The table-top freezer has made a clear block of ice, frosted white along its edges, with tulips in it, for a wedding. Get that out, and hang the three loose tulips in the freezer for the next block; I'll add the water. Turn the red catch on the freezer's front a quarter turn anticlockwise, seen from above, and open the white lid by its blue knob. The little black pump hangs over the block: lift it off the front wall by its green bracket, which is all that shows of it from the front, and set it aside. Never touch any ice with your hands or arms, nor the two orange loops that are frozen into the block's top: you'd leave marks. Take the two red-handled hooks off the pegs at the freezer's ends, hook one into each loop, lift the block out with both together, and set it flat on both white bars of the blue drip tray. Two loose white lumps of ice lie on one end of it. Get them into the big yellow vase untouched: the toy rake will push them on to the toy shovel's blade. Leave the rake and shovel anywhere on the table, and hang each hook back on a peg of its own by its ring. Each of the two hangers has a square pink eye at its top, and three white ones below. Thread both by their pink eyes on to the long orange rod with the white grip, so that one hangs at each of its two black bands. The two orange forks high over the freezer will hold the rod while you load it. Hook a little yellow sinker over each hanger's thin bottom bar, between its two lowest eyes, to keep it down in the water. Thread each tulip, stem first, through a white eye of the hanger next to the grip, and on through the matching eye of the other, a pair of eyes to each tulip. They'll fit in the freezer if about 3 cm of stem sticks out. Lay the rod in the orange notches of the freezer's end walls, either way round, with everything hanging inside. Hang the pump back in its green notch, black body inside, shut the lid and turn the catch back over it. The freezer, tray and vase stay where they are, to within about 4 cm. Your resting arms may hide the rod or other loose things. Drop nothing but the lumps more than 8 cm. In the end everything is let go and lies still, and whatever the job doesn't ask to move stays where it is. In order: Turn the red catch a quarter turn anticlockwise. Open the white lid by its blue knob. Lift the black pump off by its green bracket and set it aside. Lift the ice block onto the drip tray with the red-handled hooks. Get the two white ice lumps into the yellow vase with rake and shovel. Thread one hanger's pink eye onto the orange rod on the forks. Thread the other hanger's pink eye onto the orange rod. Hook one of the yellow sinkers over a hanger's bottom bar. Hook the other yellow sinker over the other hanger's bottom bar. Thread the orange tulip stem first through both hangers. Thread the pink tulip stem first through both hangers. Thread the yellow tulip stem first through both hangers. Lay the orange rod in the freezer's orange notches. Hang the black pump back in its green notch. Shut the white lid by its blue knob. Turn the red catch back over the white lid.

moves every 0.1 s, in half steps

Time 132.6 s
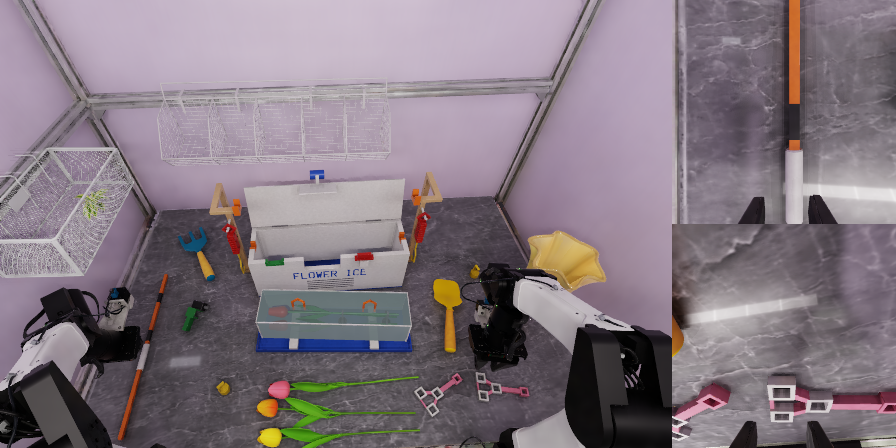C548 R580697315498597477599500488031 L384694325494593536599502511028

R502530504 L510550506494500496500
R502528506504502500500 L508542506
R500526504 L506538506
R500526504 L508538504
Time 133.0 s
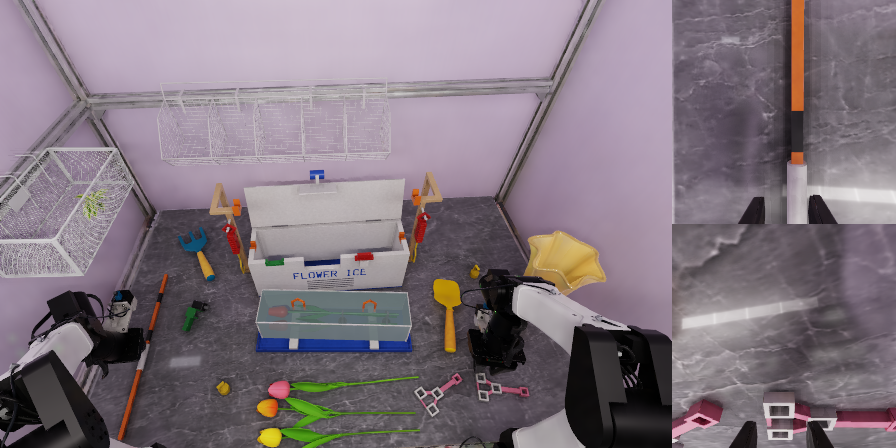C548 R580700314498598478599500488031 L383698326494593536599502511028

R498524504 L510538502494498496500
R498526502 L510540502494498496500
R498520502 L510536500494498496500
R498520502 L510534499494498498500
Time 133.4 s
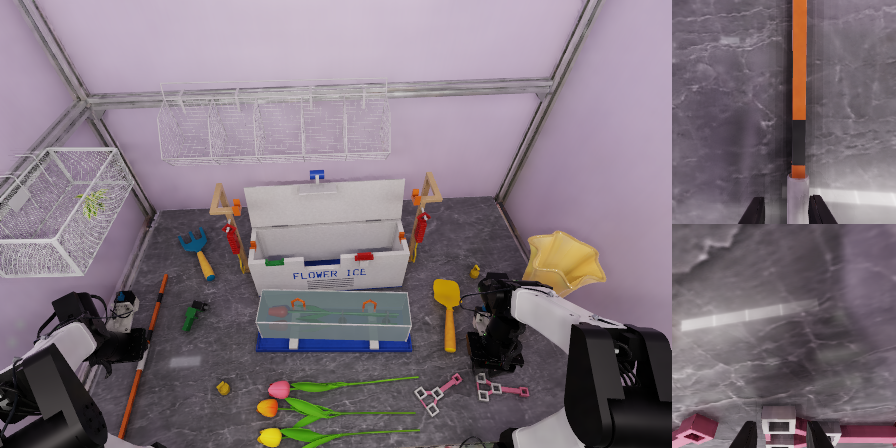C548 R580703314498598479599500488031 L383700327494593537599502511028

R498518502 L510532499494498498500
R498516500 L510530497494500498500
R498514500 L510528495492500496500
R498510502 L510526493492498496500
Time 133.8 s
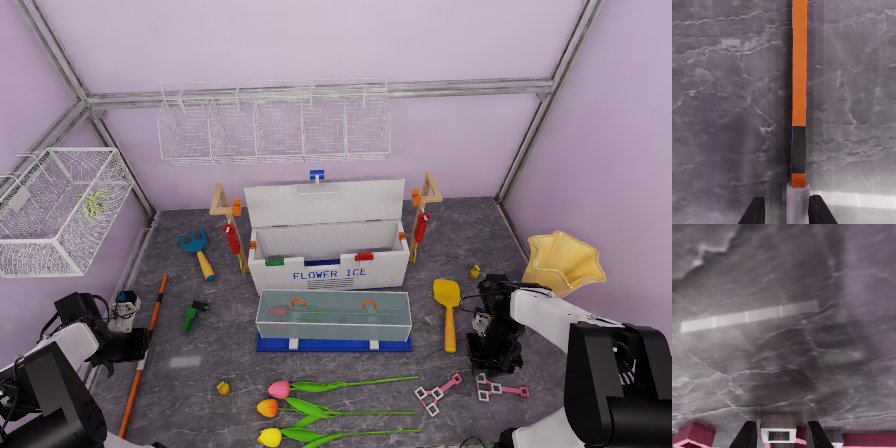C548 R580704314498598480599500488031 L383701328494593537599502511028

R498510500 L510524493492498496500
R498508500 L510524493492498496500
R498508500 L510524493492500496500
R498506500 L510520493492500498500
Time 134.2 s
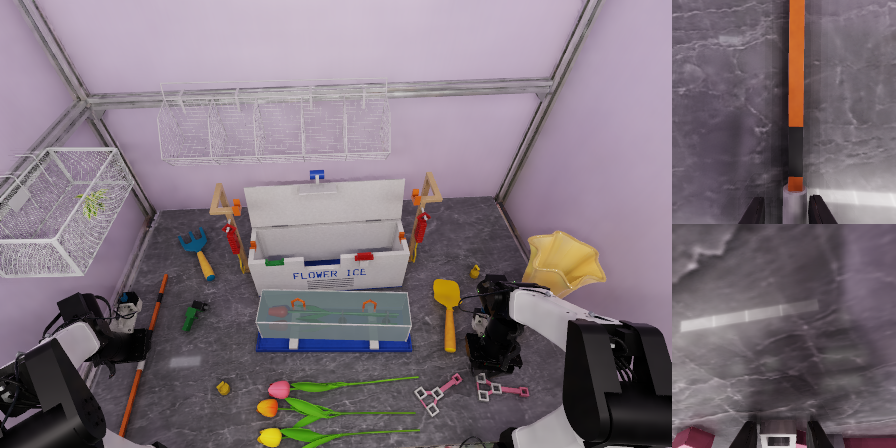C548 R580705314498598479599500488031 L384703328495593536599501511028

L506512492
L502506496
L498502498
hold
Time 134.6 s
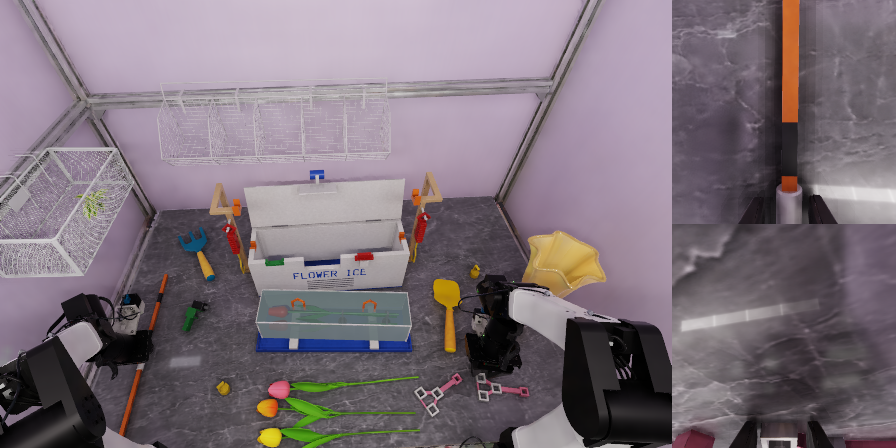C548 R580705314497598478599500487031 L385704327495594534599501511028

hold
hold
hold
R500500500500500500468 L500500500500500500473
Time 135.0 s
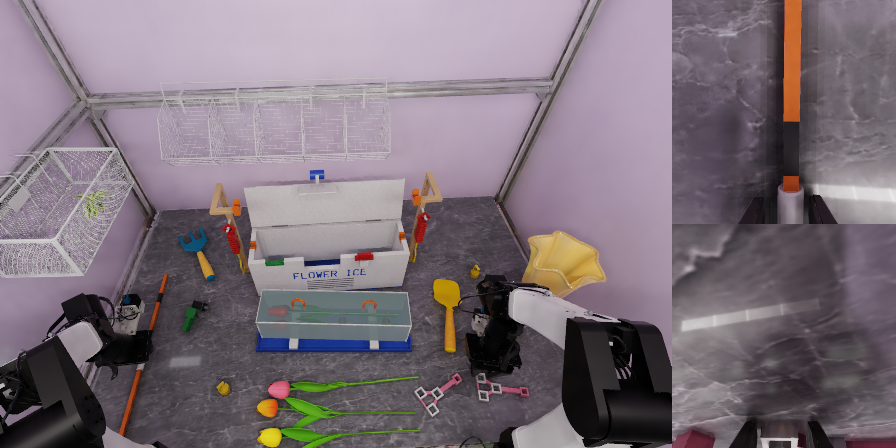C548 R580705314497598478599500487025 L384704327495594534599501512020

R500500500500500500468 L500500500500500500473
R500500500500500500481 L500500500500500500488
R500500500500500500481 L500500500500500500488
R500500500500500500481 L500500500500500500488
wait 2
R500496500 L500496498
R500494500 L500494496
R500468500 L501472482
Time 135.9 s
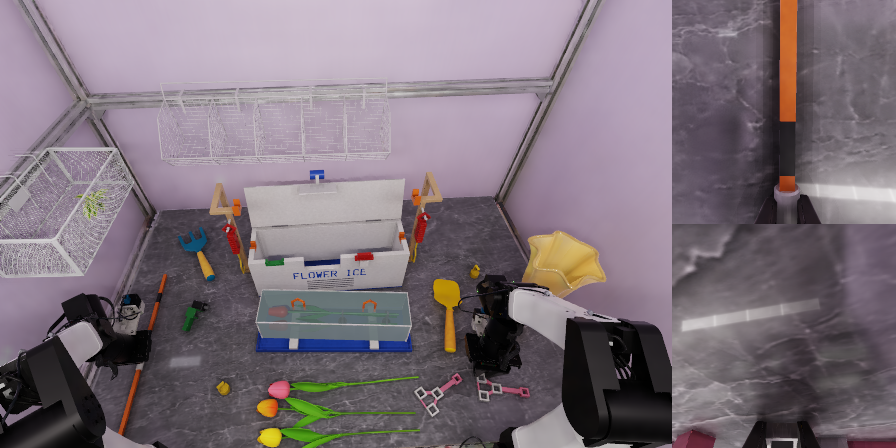C548 R580705314497598478599500487020 L384704327495594534599501512014

R500442500 L501450470
R498424506506496500490 L504426454502502500490
R496416510512494501490 L499410448504504502490
R492432510518486503490 L499408442508512504490
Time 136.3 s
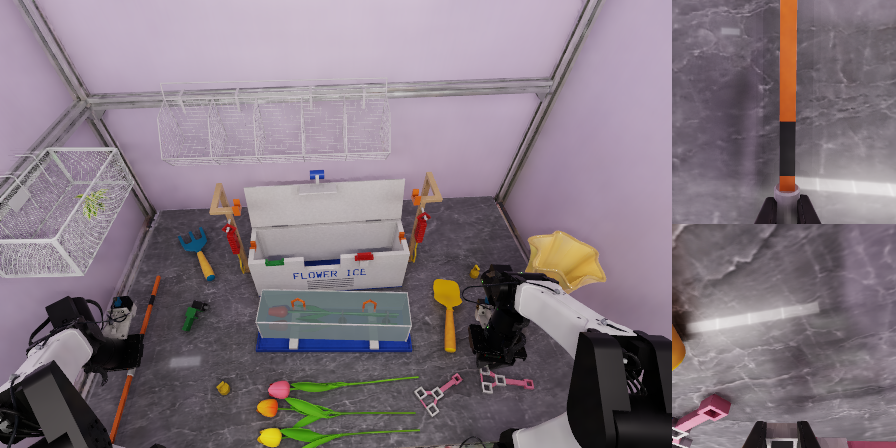C548 R580696316497598482599501487020 L385696320494594533599502512014

R485450511522480505490 L503410440510520504490
R485466511520478505490 L504426454510522504490
R481472519526474507490 L508428454514530509490
R481474527530472505490 L512426453517536513490
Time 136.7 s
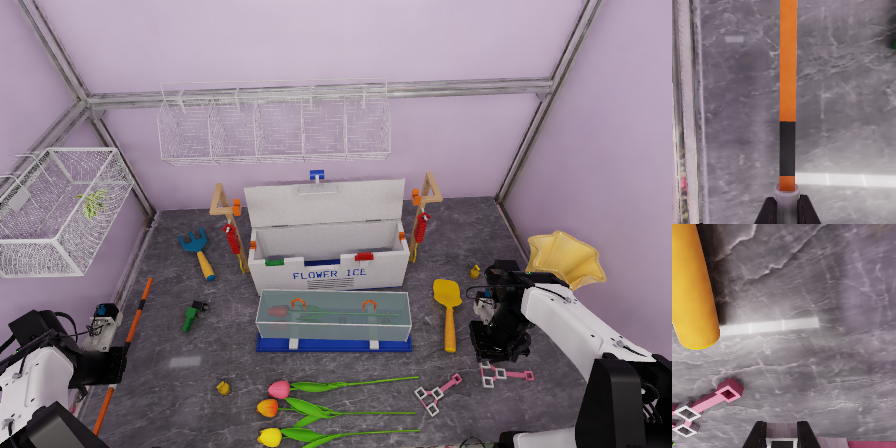C548 R578692318496600491600504495020 L384687311493593536600506505014

R481476527530474505490 L512432457517534513490
R478476531534470506490 L522430455519538519490
R476474535538466506490 L532434456519544521490
R472468541544462504490 L540438462523548525490
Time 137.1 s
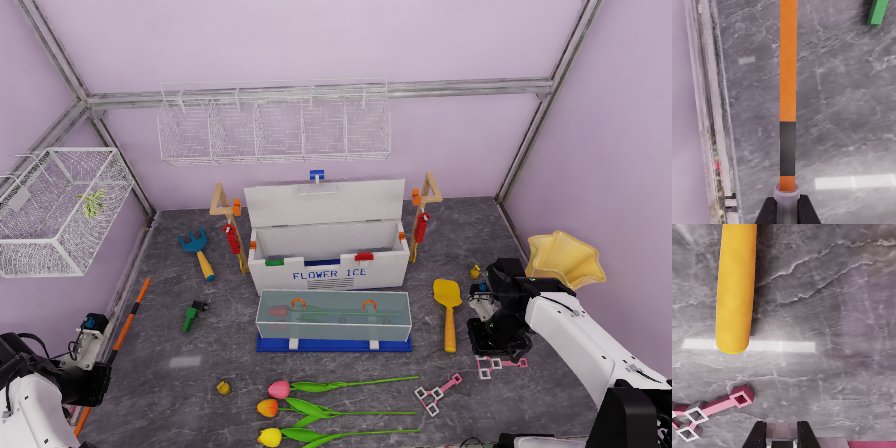C548 R576689322493600505599506508020 L384677303488589545598518492014

R470462545548460504490 L549444472523550525490
R468458544548460504490 L560458493523552523490
R468456544548460502490 L562468507521552519490
R466452544550460502490 L563474523523552517490
